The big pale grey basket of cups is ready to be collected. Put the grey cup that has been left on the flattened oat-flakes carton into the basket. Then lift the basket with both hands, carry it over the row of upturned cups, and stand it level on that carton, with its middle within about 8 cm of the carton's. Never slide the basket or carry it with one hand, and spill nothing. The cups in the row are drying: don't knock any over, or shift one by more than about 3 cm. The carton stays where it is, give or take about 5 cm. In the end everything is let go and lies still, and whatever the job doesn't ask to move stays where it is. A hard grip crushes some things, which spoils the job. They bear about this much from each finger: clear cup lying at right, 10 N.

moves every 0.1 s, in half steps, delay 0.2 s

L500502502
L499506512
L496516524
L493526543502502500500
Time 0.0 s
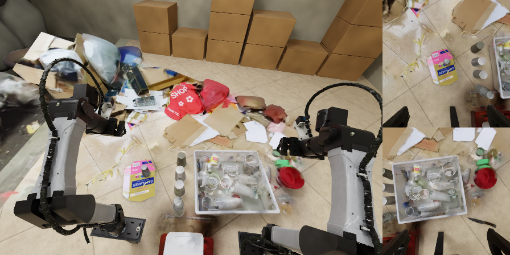C547 R603627340506588548599499489093 L424627359503588547600500494093

L491536561
L490544577506506500500
L489550591510506499500
L488560599512506497500
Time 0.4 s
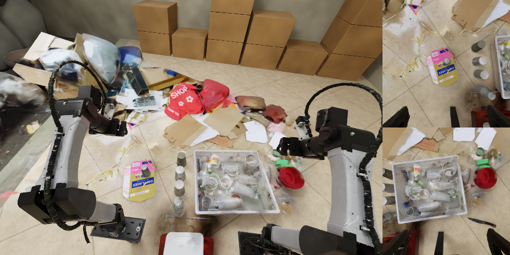C547 R603627340506588548599499489093 L423633363503589545600500493093

L484568608514508497500
L482576612514508497500
L483586614516510499500
L484596612518510499500
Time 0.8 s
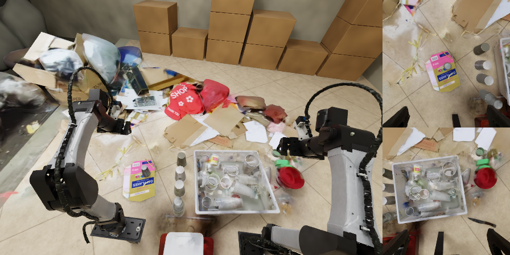C547 R603627340506588548599499489093 L421645375505590544600499491093

L484606606520510498500
L482612602520510498500
L481616594522512498500
L483620588524512498500
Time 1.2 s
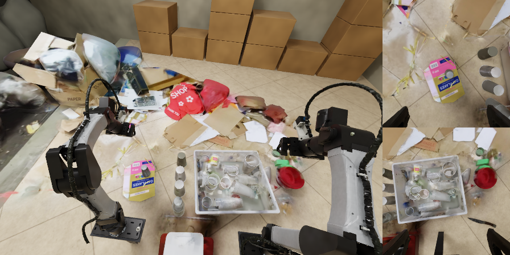C547 R603627340506588548599499489093 L419665388508590544599498487093

L486624573524512498500
L489624565524512498500
L492624553524512498500
L493620541526512498500
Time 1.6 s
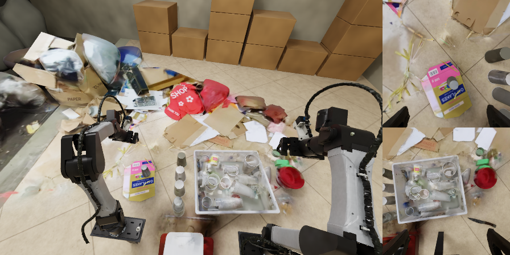C547 R603627340506588548599499489093 L417688396511589545598497482093

L494616527526512500500
L497608516526512500500
L499600510526514500500
L502592502526514500500
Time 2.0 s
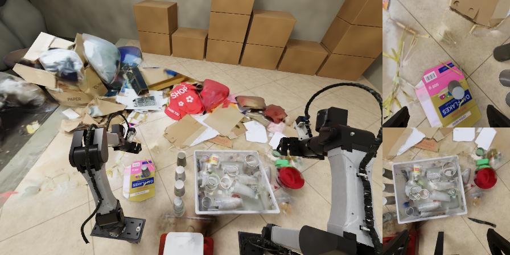C547 R603627340506588548599499489093 L417712396514587547597496478093

L504584494524512500500
L507574485524512500500
L509564481524512500500
L508554479524510498500
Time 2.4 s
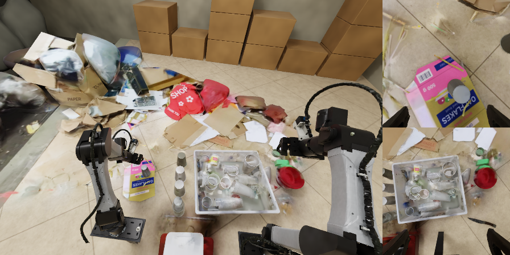C547 R603627340506588548599499489093 L418730390517585549596496473093

L508544477522510498500
L510534479522510498500
L511526481520510500500
L511520483520508500500
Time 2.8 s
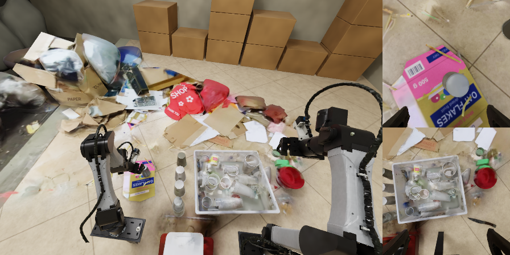C547 R603627340506588548599499489093 L420742382520583552595497469093

L509516485518508501500
L507510489516506499500
L506504496514506499500
L504500502512504499500
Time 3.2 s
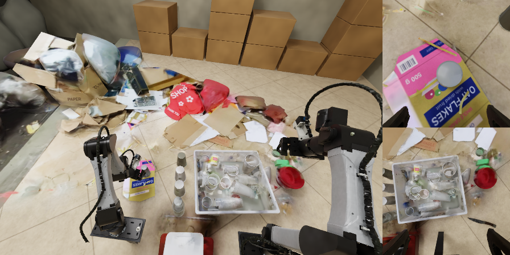C547 R603627340506588548599499489093 L421747376521581555594499466093

L504498504510504497500
L502498504506504498500
L502500502504504498500
hold
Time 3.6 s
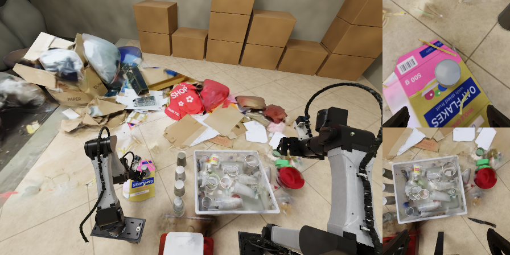C547 R603627340506588548599499489093 L422747376521579558594500465093

hold
hold
hold
hold
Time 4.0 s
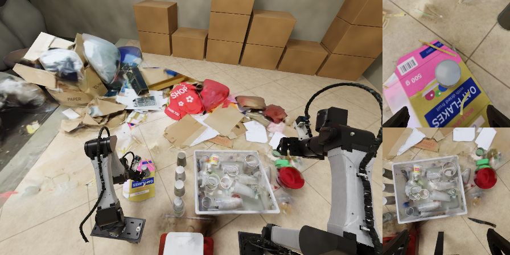C547 R603627340506588548599499489093 L422747376521579558594501465093

hold
hold
hold
hold
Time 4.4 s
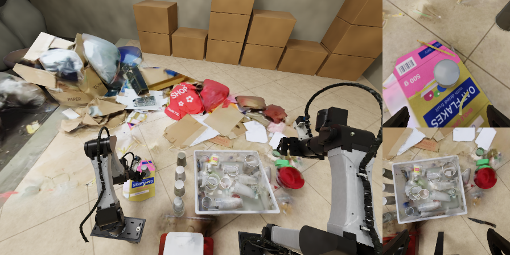C547 R603627340506588548599499489093 L422747376523578558593500464093

hold
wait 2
L503510510
L505520516
L512538531
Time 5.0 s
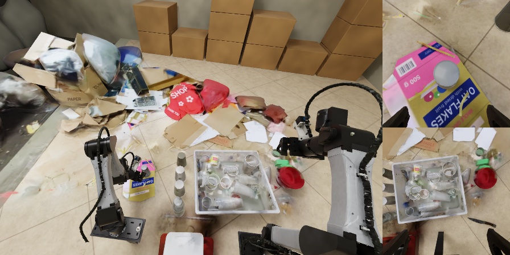C547 R603627340506588548599499489093 L422747376523578558593500464093

L515544535
L516536531
L514530525
L508526521
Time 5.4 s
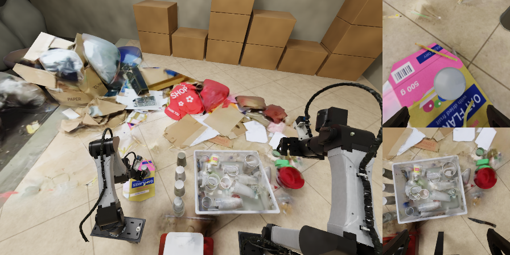C547 R603627340506588548599499489093 L423753381524577559593500462093

L508528523498494500500
L508526519
L507520514
L505514508
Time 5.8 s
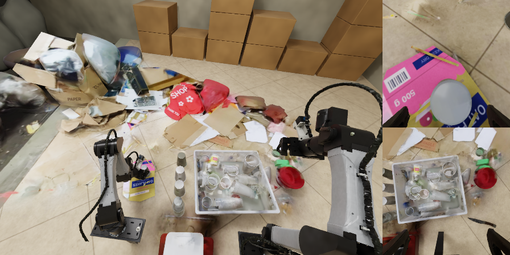C547 R603627340506588548599499489093 L424757385524577559593500462093

L504512506
L504514506
L507518508
L507520508
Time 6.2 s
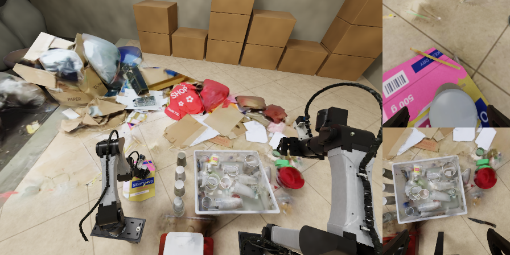C547 R603627340506588548599499489093 L425759387524577559593500463093

L506516504
L504510500496496502495
L504506498496496502495
L504506498496496502494
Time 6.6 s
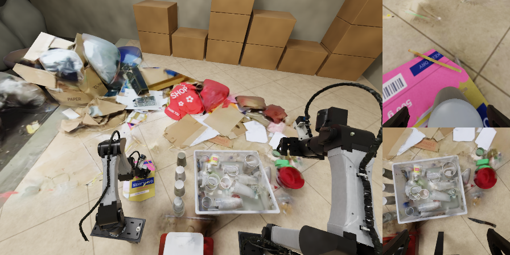C547 R603627340506588548599499489093 L425761388524577560593500463092

L504504498496496500494
L504504496496496500494
L502504496496496500494
L502504496498498500494
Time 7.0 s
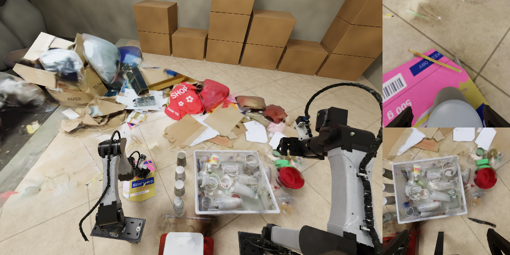C547 R603627340506588548599499489093 L425761388523577560593500463084

L502504496498498500494
L502504496496498502494
L504504498498498502494
L504504498498498502494
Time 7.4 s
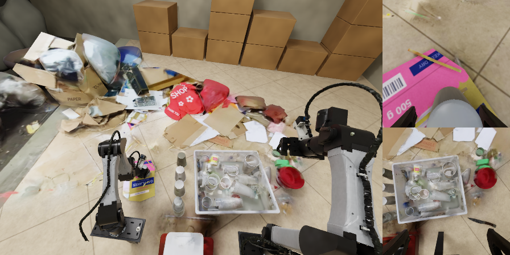C547 R603627340506588548599499489093 L425761388523577560593500463075

L502504498498498500494
L502504498498498500494
L502504498498498502494
L504504498498498502494
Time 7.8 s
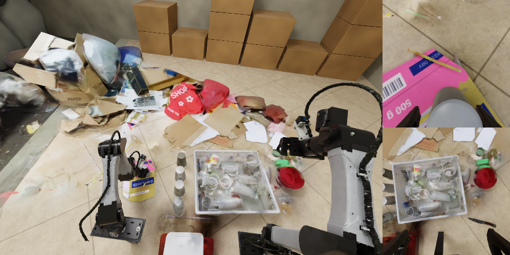C547 R603627340506588548599499489093 L426761388523577559593500463066

L502502498498498502494
L502502498498498502494
L502502498498498502494
L502502498498498502494
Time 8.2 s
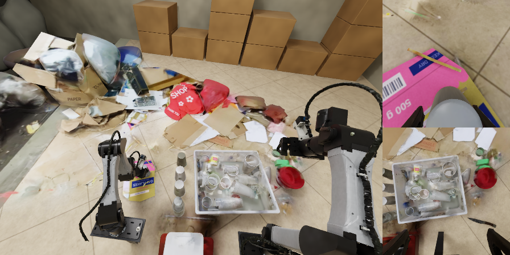C547 R603627340506588548599499489093 L426761388523577559593500463057

L502502498498498502494
L502502498498498500494
L502502498498498500494
L502502498498498500495
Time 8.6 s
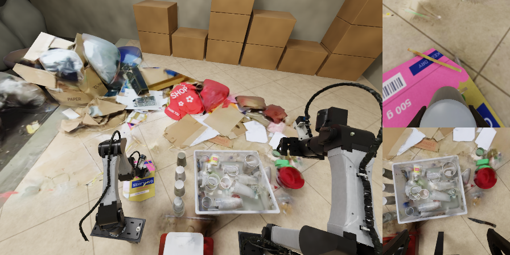C547 R603627340506588548599499489093 L426761388523577559593500464049

L502502498498498500495
L502502498498498500507
hold
L502502498
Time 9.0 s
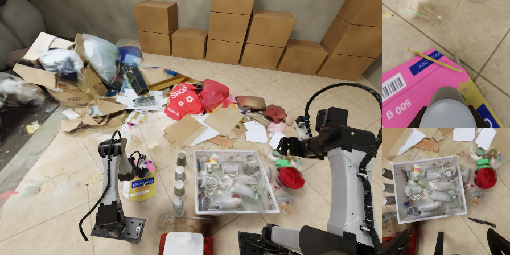C547 R603627340506588548599499489093 L426761388523577559593500464049

L500502498
hold
hold
hold
hold
L500502496
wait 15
R502506500 L508484497
R504512500 L514468499
R508526501 L522440502
